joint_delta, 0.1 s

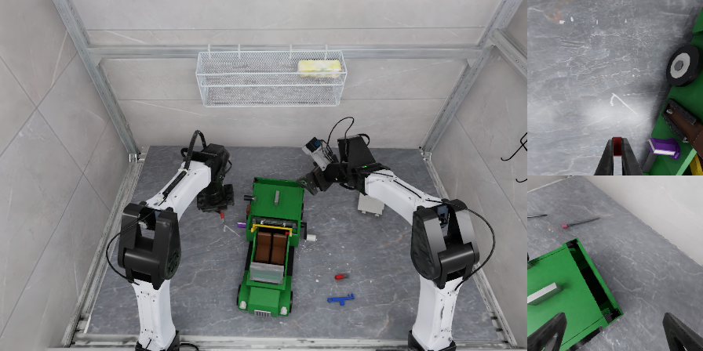R joints 17 115 88 -14 -26 -21, 502 -72 161, 52 61 -60, 76 -65 0, 90. L joints -15 115 96 -65 1 -21, 398 197 108, 10 -6 -99, 11 -99 7, 9. Camera -111 65 899, 63 0 -78, 0 -100 0

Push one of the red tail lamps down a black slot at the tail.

R504506508523497510501 L467480518629439536491
